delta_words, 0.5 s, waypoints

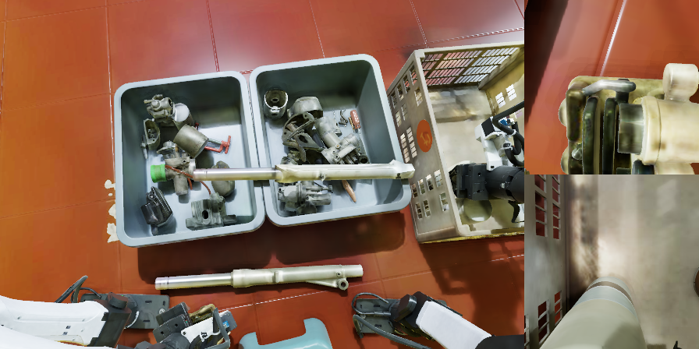R 407 641 175, -6 93 37, 100 4 7, 68. L -147 729 -132, 16 98 13, 48 4 -88, 91. Camera 784, -1 96 27, 100 1 0

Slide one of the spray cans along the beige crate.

R right 8 up 6 away 6 tipaway 1 tipright 2 open 1 L left 7 up 71 away 19 ccw 5 tipright 3 open 1
